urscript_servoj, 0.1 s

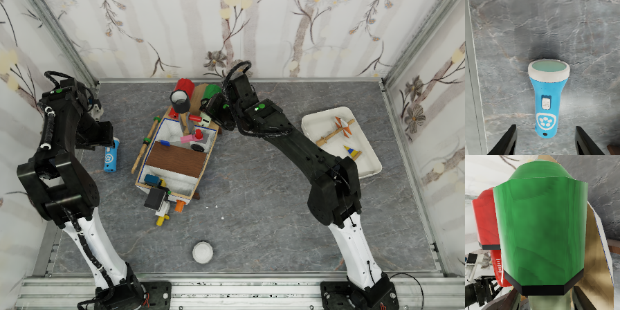R joints 36 137 130 -30 -14 64, 500 109 149, 44 64 -63, -17 -63 -76, 48. L joints 17 128 114 -72 1 10, 423 444 82, 5 1 -100, 10 -99 0, 59. Camera 2 36 858, 45 0 -89, 0 -100 0
servoj([0.6236, 2.3920, 2.2755, -0.5252, -0.2529, 1.1206]) # right
rq_move(135) # right
servoj([0.2975, 2.2345, 1.9916, -1.2617, 0.0221, 0.1784]) # left
rq_move(108) # left

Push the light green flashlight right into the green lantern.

servoj([0.6236, 2.3941, 2.2806, -0.5215, -0.2477, 1.1181]) # right
rq_move(136) # right
rq_move(106) # left
